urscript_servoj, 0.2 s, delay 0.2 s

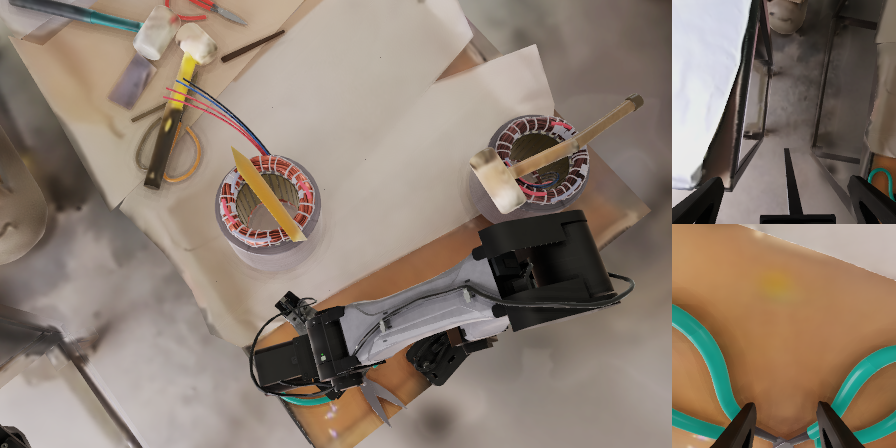R joints 58 80 39 -50 1 59, 97 -66 12, -1 -3 -100, 0 -100 3, 45. L joints 13 77 98 -85 8 11, 272 274 293, 44 -3 -90, 0 -100 3, 92. Camera 63 -15 940, 19 -20 -96, -73 -68 0
servoj([1.0194, 1.4023, 0.6765, -0.8643, 0.0158, 1.0247]) # right
rq_move(129) # right
servoj([0.2313, 1.3440, 1.7090, -1.4853, 0.1345, 0.1952]) # left
rq_move(0) # left

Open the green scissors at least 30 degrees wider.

servoj([1.0190, 1.4048, 0.6838, -0.8619, 0.0110, 1.0241]) # right
rq_move(90) # right
